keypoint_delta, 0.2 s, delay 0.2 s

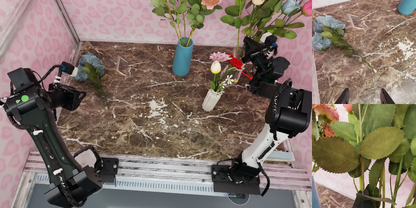R 392 596 616, -40 -22 89, 91 -2 41, 2. L -285 592 351, 29 72 64, 92 -1 -40, 42. Camera 871, 0 89 46, 100 0 0

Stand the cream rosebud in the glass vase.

R501500498504499501496499497 L500500500496500502504500498
